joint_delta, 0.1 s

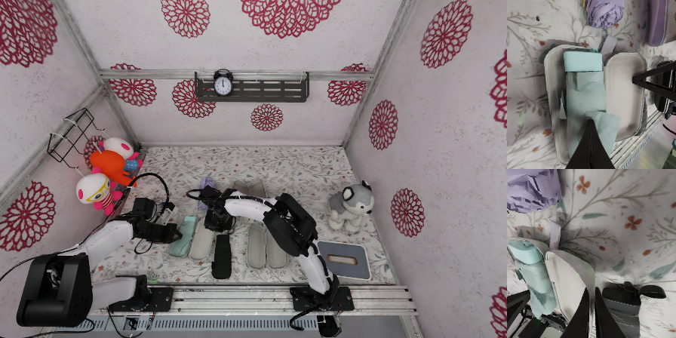R joints 53 121 88 -42 -11 60, 244 83 38, 2 32 -95, -7 -95 -32, 7. L joints 0 71 30 -34 31 2, 208 215 48, 21 -51 -83, -17 -86 49, 0. Camera -140 -68 862, 65 -1 -76, 0 -100 0

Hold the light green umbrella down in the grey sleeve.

R505509524482509507497 L495522474554505493500
